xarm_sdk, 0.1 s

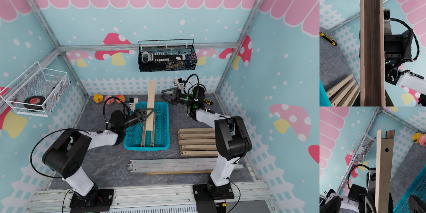R 427 -70 298, 25 97 8, 47 -4 -88, 84. L 360 -1 243, 41 -90 13, -45 -8 89, 19. Camera -90 -22 795, 65 -3 -76, -4 -100 1
right.set_servo_cartesian([427.4, -69.7, 297.6, -84.6, -27.5, -16.9])
right.set_gripper_position(765)
left.set_servo_cartesian([359.5, -1.2, 243.0, 81.9, -26.1, 28.1])
left.set_gripper_position(176)

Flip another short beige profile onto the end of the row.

right.set_servo_cartesian([433.8, -66.4, 319.3, -79.9, -27.6, -21.6])
right.set_gripper_position(769)
left.set_servo_cartesian([355.1, 2.2, 275.5, 75.4, -25.5, 33.4])
left.set_gripper_position(0)
